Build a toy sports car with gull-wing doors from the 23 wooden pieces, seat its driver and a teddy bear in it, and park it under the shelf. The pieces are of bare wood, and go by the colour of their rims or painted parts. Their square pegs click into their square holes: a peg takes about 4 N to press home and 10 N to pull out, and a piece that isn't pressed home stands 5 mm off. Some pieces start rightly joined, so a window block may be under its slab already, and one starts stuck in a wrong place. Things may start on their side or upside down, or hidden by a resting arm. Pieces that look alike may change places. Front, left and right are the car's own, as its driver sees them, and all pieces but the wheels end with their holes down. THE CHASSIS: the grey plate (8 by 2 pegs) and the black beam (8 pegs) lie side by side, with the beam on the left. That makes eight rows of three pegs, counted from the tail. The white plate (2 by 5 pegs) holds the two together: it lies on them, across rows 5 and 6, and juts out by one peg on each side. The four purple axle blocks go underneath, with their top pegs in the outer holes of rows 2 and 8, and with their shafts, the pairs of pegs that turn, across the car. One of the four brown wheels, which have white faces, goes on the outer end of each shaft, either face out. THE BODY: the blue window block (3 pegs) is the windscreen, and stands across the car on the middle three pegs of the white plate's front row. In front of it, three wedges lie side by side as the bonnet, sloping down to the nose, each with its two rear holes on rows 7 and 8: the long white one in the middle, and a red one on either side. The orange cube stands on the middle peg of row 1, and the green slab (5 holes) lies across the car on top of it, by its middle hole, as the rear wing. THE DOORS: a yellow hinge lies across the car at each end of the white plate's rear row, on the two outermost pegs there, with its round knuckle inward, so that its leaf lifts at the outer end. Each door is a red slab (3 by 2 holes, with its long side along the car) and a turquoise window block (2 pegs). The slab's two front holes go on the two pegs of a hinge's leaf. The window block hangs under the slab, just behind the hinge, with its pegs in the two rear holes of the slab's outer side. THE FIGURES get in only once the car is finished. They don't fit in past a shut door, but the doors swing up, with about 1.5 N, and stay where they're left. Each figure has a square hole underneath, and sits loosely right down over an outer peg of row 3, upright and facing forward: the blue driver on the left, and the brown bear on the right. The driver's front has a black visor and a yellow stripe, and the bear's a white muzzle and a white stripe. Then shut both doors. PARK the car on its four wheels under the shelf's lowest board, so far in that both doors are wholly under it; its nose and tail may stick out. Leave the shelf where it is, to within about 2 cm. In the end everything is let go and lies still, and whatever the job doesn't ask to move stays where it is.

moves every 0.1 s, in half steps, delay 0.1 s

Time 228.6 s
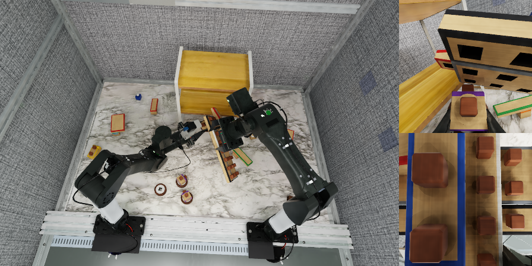C562 R517681338448584512533533412063 L511699364585504553550523417031

L500508500
L500508500
L500508500
L500508500
L500506500
L500506500
L500504500
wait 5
L500502502
L502500502
L502500504
L502496504
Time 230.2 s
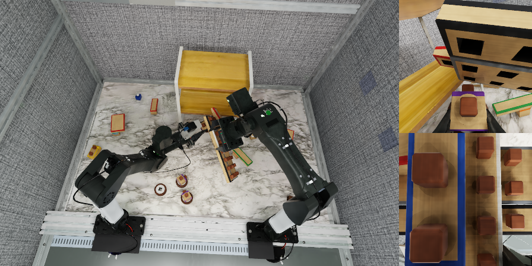C562 R517681338448584512533533412063 L511700364585505553550523417031

L502494502
L502494502
L502494502
L502494502
L502492502
L502492502
L502492502
L502492502
L502492502
L502494502
hold
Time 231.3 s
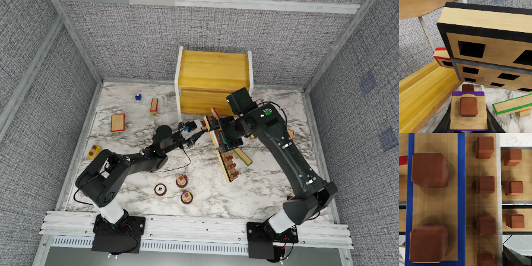C562 R517682338448585512533533411063 L511700364585505553550522417031

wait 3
L502500500
L504500502
L506500504
L506498504
R496502494498496500490 L508488502502500498490
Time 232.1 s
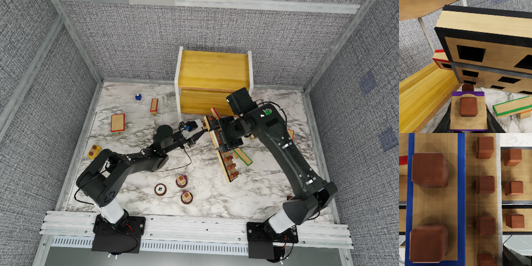C562 R517682338448585512533533411063 L512700364585505552550523416031

R489502491496494502490 L512478497504502496490
R483504483492490506490 L512468493508504494490
R475506475488486509490 L515454489511508489490
R475506481492488508490 L517446481515510489490
R477506491494490508490 L523438473517514487490
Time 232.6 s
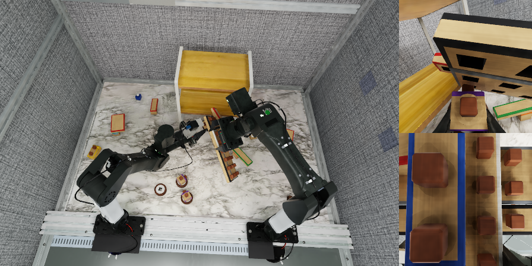C562 R517682338448585512533532411063 L513699365585505553551522417031

R478506497498490506490 L526432467519516487490
R478508505500492506490 L530426458521520485490
R480506507500492506490 L528424458523520485490
R481506511502494506490 L530422454523522485490
R481506511502494506490 L530422454523522485490
R481506511502494506490 L530422456523522485490
R478506509502492506490 L528424456529528482490
R478506507500492506490 L526426459535536480490
R476506503500492508490 L524428461541542478490
